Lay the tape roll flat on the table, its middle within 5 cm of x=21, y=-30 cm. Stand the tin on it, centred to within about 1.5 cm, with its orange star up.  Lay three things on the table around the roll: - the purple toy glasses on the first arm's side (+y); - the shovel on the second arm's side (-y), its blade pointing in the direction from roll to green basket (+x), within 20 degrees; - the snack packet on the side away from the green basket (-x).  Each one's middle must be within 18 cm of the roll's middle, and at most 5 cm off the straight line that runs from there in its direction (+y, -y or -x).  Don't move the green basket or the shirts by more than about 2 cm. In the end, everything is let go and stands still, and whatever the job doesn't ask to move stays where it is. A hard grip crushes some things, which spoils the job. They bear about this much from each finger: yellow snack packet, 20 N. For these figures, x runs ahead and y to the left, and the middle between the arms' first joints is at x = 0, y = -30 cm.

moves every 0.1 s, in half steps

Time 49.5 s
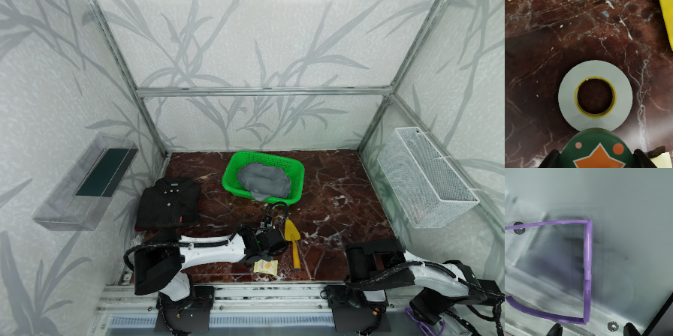C550 R634704268510597477412497452038 L508705325513590542595501469047

L497504498
L497504498
L497504498
L497504498
L497504498
L497504498
L497504498
R506514492 L503506512
R513526483 L509508527
R520538478 L517510541
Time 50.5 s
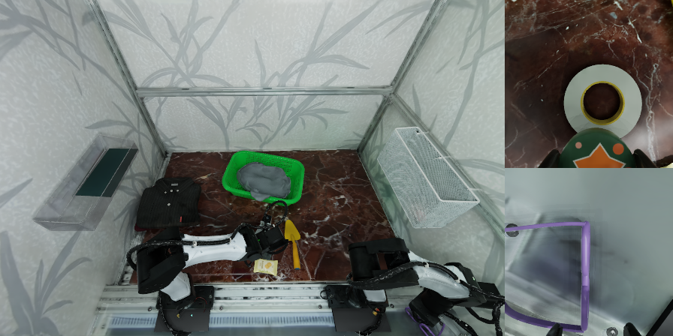C550 R634707267508597477412496453038 L507708328510590542595504470047

R526540477 L528504545
R528536481498498493500 L538502539501504493500
R526530482499496492500 L538504529499506492500
R524524486499498492500 L532508520499506492500
R520514490498498493500 L527502514499504492500
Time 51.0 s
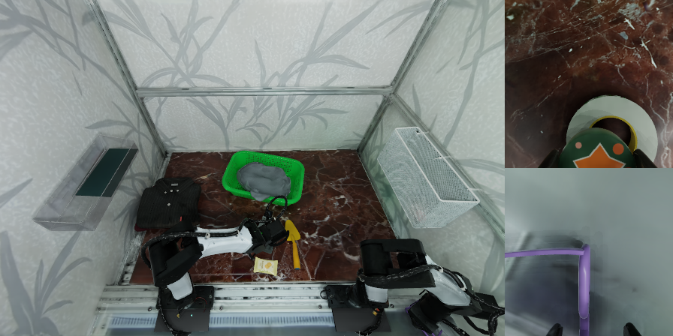C550 R636714264507597477412496452038 L509712334508590543595505470047

R518512493499498494500 L527500508499504492500
R513512493 L524500506499504492500
R511516493 L520506503498502493500
R508516493 L519510502498502493500
R511516493 L516512499498502493500
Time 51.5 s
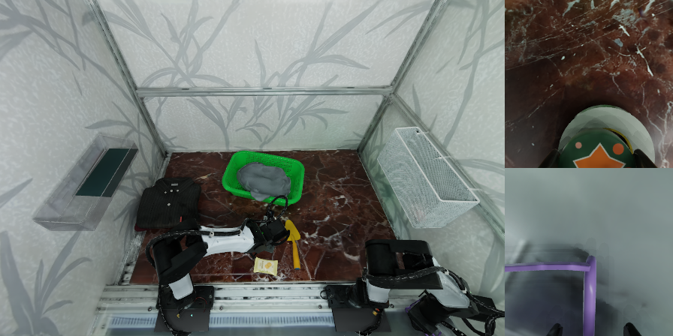C550 R637718263508597478412496452038 L510713335510590543595504469047

R511512493 L513512500496502495500
R509506495 L510510497496502495500
R508502496 L506508495
R507500498 L505506494
R504500498 L505504494
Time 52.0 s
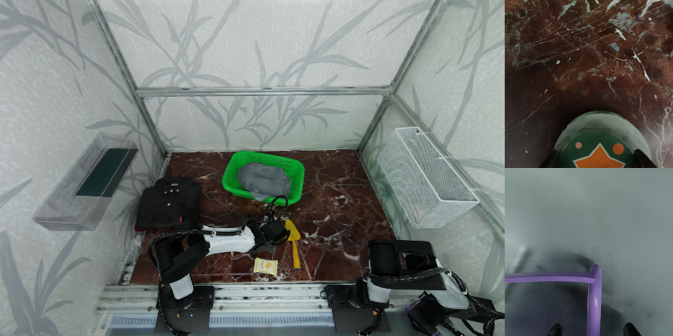C550 R638719262509597477413497452038 L511714336511589544595503469047

L505504494
L505504494
L502504494
L501504496
hold
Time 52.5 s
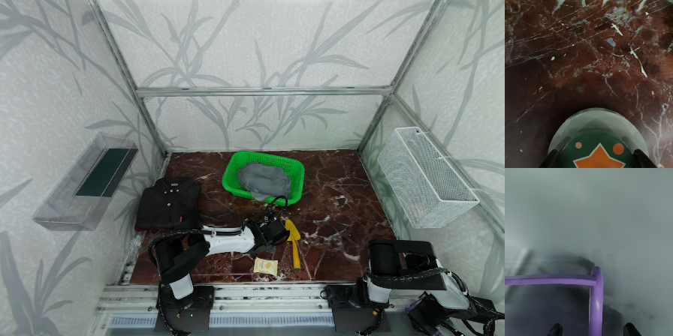C550 R639719262510597477412498452038 L512715335512590542595502468047

hold
hold
hold
hold
R500500500500500500462 L499498502500500500522
R500500500500500500462 L500498500500500500522
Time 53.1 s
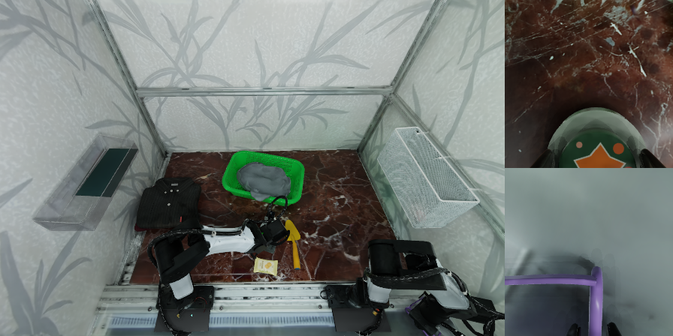C550 R639719262510597477412498452011 L512715335513590542595501468062

R500500500500500500485 L500498500500500500513
hold
hold
hold
R491480515 L500478500
R482458529498500499496 L500456500
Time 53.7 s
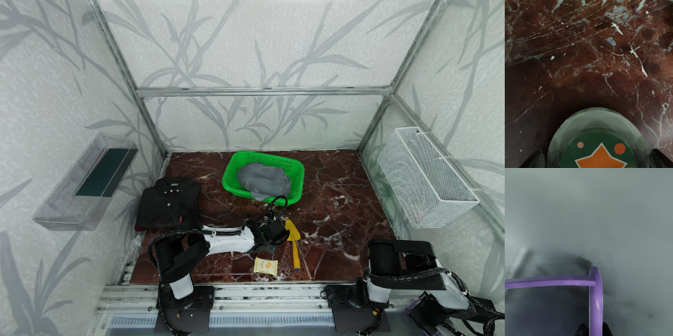C550 R638718263510597478413498451005 L511715335512590541595502468069

R470446548496500495496 L500436500
R465440559495502491496 L505416504
R467432553493502489496 L498410503
R468426541490504490496 L487418500500498500500
R475430542490498487496 L468428498
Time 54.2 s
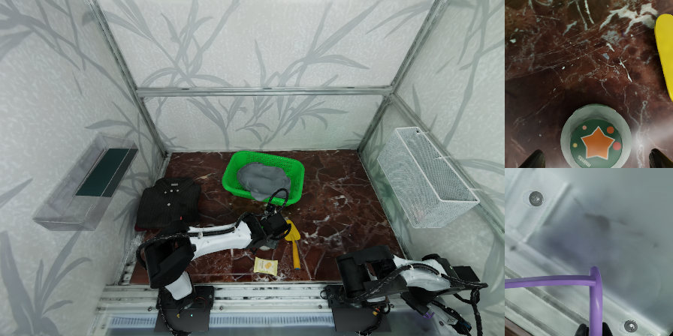C550 R634707276520596478417504444005 L511703336513590542595501469069

R482434549489490484496 L458434498499494502500
R483456561492482484496 L446444498499494502500
R485470565493478482496 L441452497499492502500
R491478567498476480496 L437466497499492502500
R497482569500474480496 L431482494498494503500
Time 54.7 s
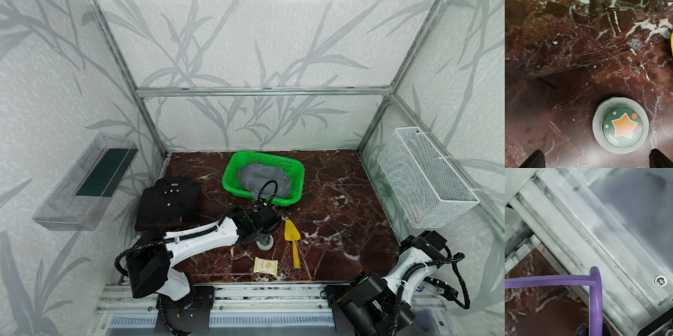C550 R631702291532593483433510427005 L503694337511589543596500474069

R497484569502472481496 L425496492496494505500
R496486573505468484496 L426498494498494503500
R492486575508464483496 L429498493496494502500
R486488577510462487496 L432496493497494500500
R474490573509462492496 L434496494497494500500
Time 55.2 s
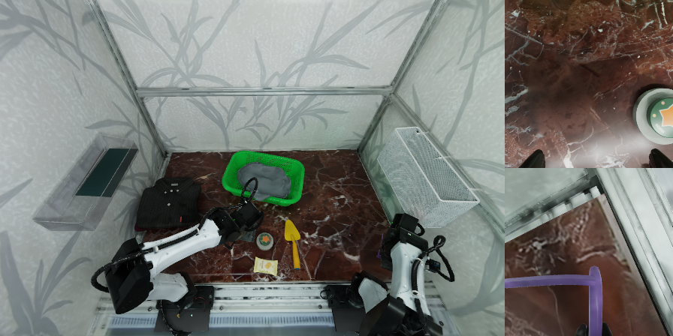C550 R626701309540592500461517409005 L487693337508590543598501481069

R463490570508462496496 L435498493498496503500
R453490564507462498496 L435498493498496503500
R445490561508462499496 L435500493498496503500
R437488558509464502496 L432500493496496502500
R431486553510466503496 L433500491496496502500
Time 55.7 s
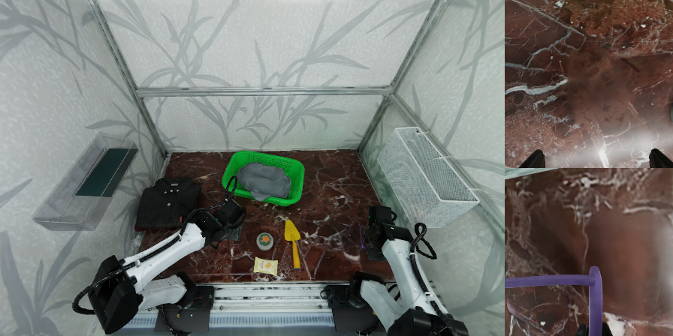C550 R614702321537592513492518402005 L474693338505590543599501487069

R426486546508468503496 L436500491496498502500
R423482544508468506496 L437502489496498502500
R422482536506470505496 L439502491496498502500
R420480529505472506496 L439502491496498502500
R415482518504472505496 L441502492497500500500
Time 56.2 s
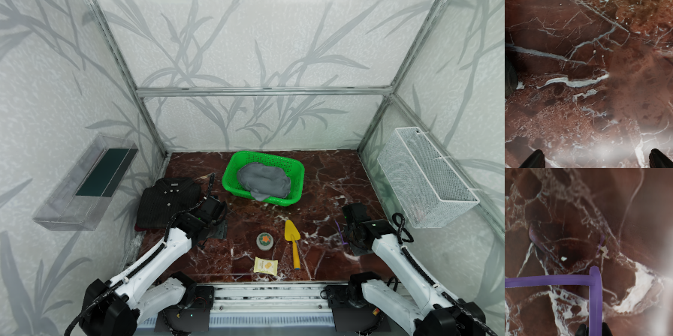C550 R598702327529593523517518403005 L462693338502590543600501493069

R415482512502472507496 L441502492497500500500
R415484508501472506496 L442502490497500500500
R414484507498472506496 L445502490496502499500
R414482507499472504496 L446502491494502501500
R413482508499472504496 L448502492496502499500
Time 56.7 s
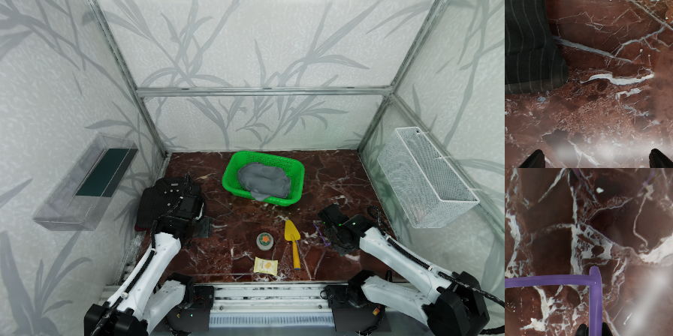C550 R578702328520595525543515411005 L446693338498591542600502502069

R413484508499474504496 L449502494496504499500
R410484509499474504496 L448502492498504499500
R407484512499474504496 L449502494498504499500
R405484512500474503496 L452502493498504499500
R405484512500476503496 L475500496498506499500
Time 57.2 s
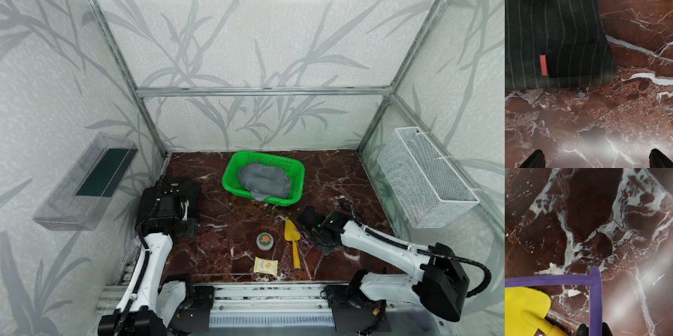C550 R560702329515596525562510422005 L432693338495591541600502508069

R405484512500476503496 L495500496500510497500
R406484510500476503496 L508500499500510497500
R404484509500476500496 L511500499500508497500
R404486506500474500496 L508500499
R404486506498474499496 L508500499
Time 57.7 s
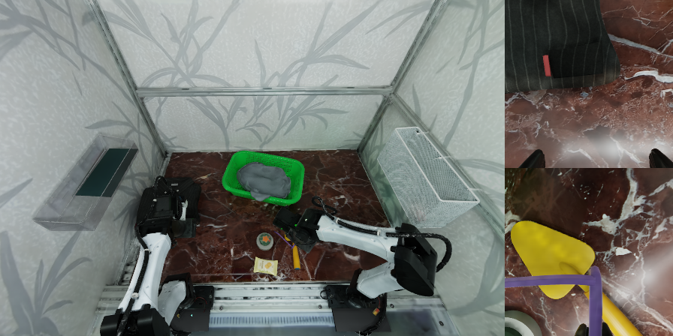C550 R542702330512596524575508434005 L432693338496591541600502504069

R407486506500474497496 L506500499
R408486505498472496496 L504500498
R410486501499472494496
R413488501498472493496
R414488499498474493496
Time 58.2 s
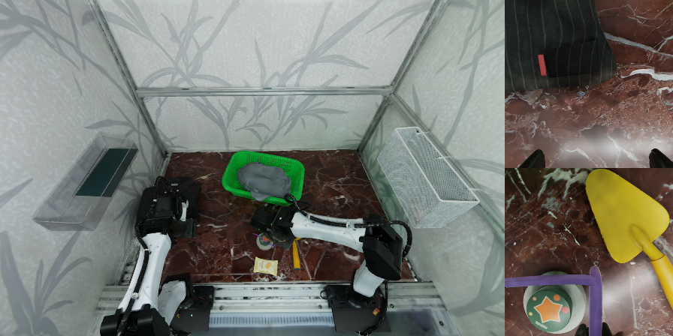C550 R524702332508596525584507446005 L433693338498592540600501503069

R417488499496474492496
R418488497497474490496
R418488495497474490496
R419492493497474490496
R422496493496474489496
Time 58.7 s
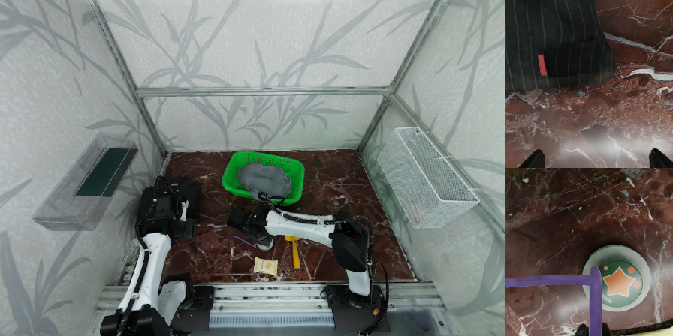C550 R504703333506597525591504460005 L433693338498592540600501503069

R429512493496476489496
R435526493497476488496
R455542490499480489496
R469544488499484492496
R479540491499490494496
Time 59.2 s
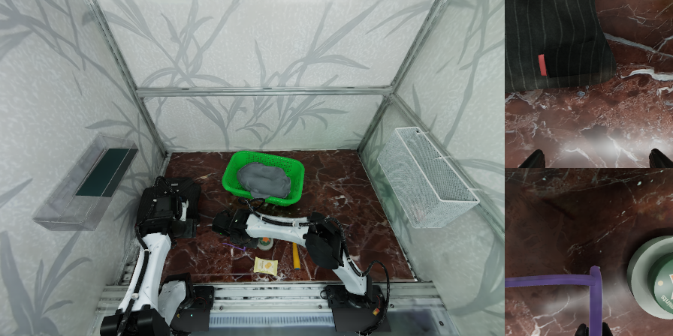C550 R492711333509597523596497472006 L433693338498591540600501503069

R482520497501494498496
R485520496
R488518496
R489520494
R496524492
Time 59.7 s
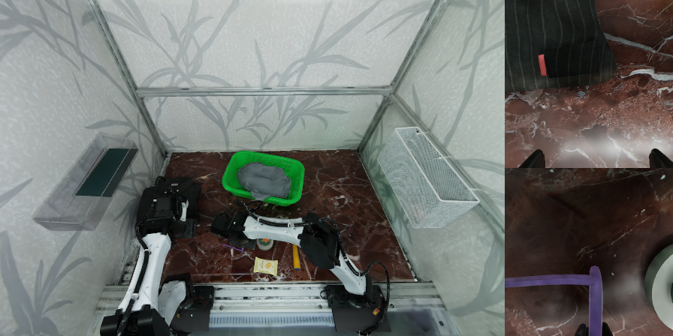C550 R490715333508597524596499473006 L433693338498591540600501503069

R499526492499496494495
R500524490499496494495
R499522492
R499522492
R500516490
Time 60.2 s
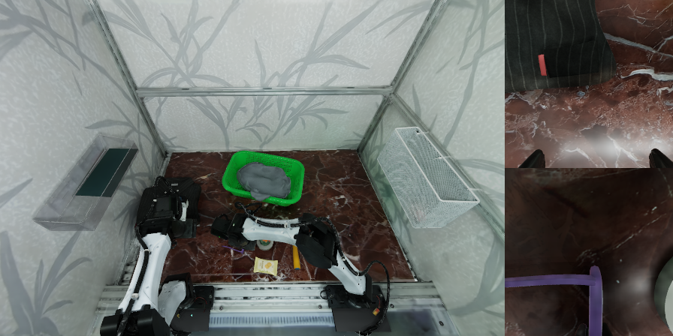C550 R490719333509597524596498473006 L433693338498591540600501503069

R502512491
R502506491
R500506490
R502506491
R502506491
R502506491
R502506491
R502506491
R504506495
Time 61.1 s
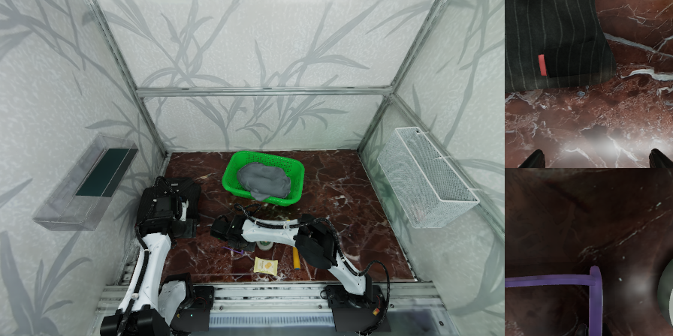C550 R489719333509597525597498474006 L433693338498591540600501503069

R504506495
R504506498
R504506498
R502506497
R501506498
R501506498
R501506498
R501504498
R501504498
R501504498
R501504498
R501504498
R501504498498500499527
R501504498498500499527
R501500498500500500520
R496494502
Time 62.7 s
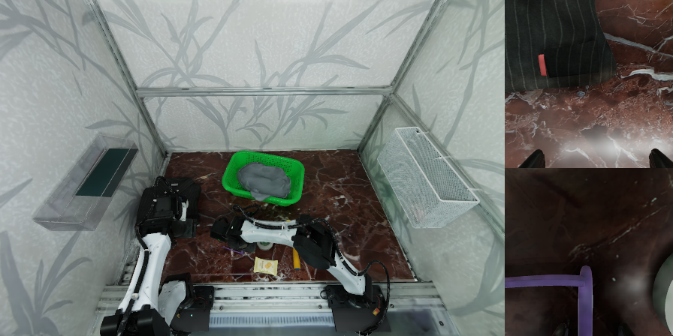C550 R491721332512596524597494475032 L433693338498591540600501503069

R496494502
R495494504
R495494504
R496470502
R495444504
R493420502
R491398505502500507500
R498388506504500508500
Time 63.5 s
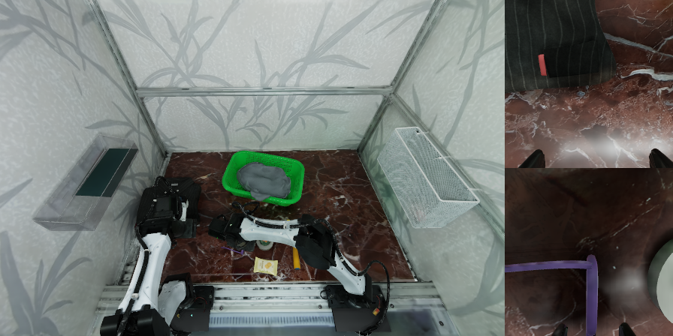C550 R489716331512597522597494475032 L433693338498591540600501503069

R509384502504500505500
R531390493504500505500
R542390485507500508500
R536404490507500511500
R524424496507502511500
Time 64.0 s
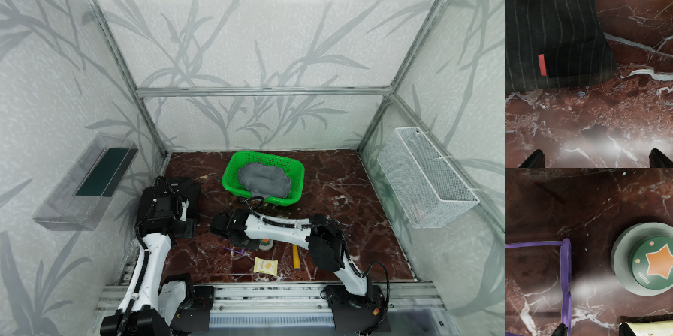C550 R494706329513597521597492476032 L433693338498591540600501503069

R508444506507502511500
R505456506507502508500
R505454506507502508500
R504454508507502508500
R504454508508502509500
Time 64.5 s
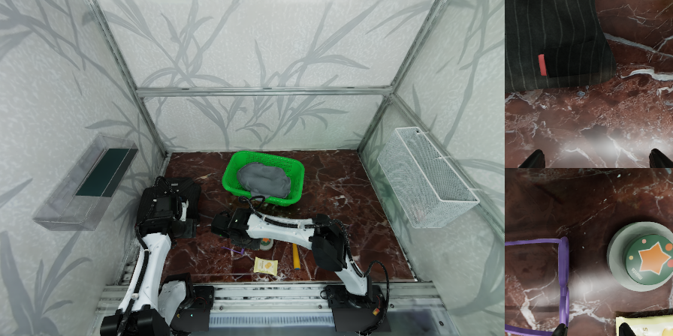C550 R495703328512597521597493476032 L433693338498591540600501503069

R501460508507502508500
R501476508506502505500
R502494507
R499504507
R499506504
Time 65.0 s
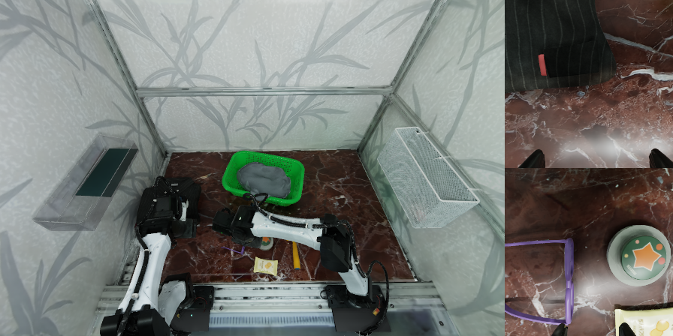C550 R495698329509597524597497475032 L433693338498591540600501503069

R499506504
R498506503
R499506502
R499506502
R499506502
R499506502
R499506502
R500506500
R500506500
R500504500
R500504500
R500504500
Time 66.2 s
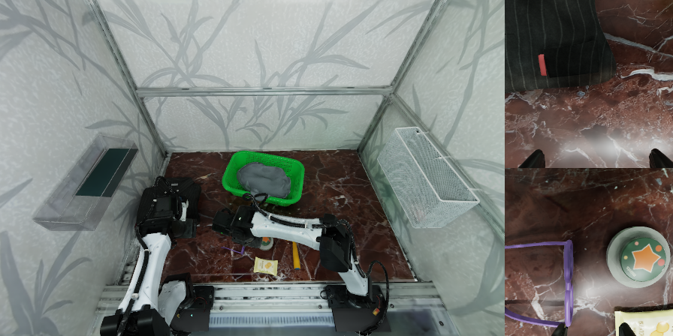C550 R495699329509597524597497475032 L433693338498591540600501503069

hold
hold
hold
hold
hold
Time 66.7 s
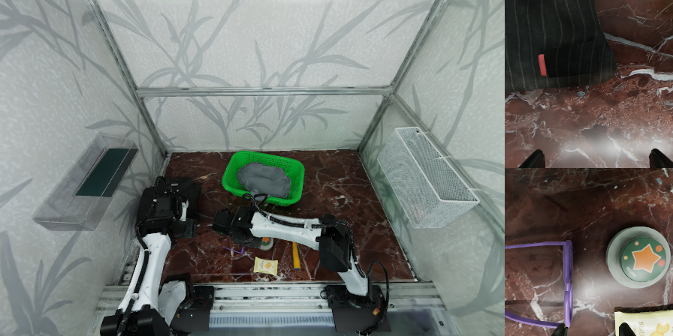C550 R495699329510597524597496475032 L433693338498591540600501503069

hold
hold
hold
hold
hold
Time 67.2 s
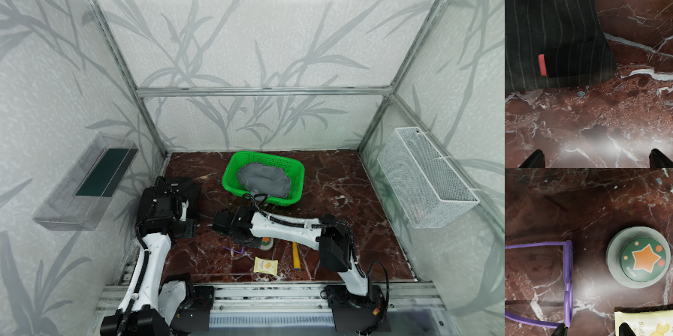C550 R495699329510597524597496475032 L433693338498591540600501503069

done
